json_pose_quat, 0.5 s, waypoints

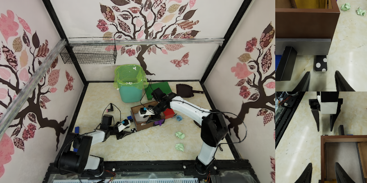R 258 9 148, -20 63 -75, 96 29 0, 41. L 233 130 47, 25 -80 -54, -96 -29 0, 44. Camera -124 62 889, 64 0 -76, -2 -100 -1
{"right": {"position": [0.258, 0.009, 0.148], "rotation": [0.285, -0.557, -0.751, -0.209], "gripper": 0.041}, "left": {"position": [0.233, 0.130, 0.047], "rotation": [0.283, 0.705, -0.523, 0.386], "gripper": 0.044}}

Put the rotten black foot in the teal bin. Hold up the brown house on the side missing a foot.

{"right": {"position": [0.254, 0.015, 0.114], "rotation": [0.279, -0.558, -0.753, -0.209], "gripper": 0.040}, "left": {"position": [0.241, 0.113, 0.022], "rotation": [0.283, 0.704, -0.522, 0.390]}}
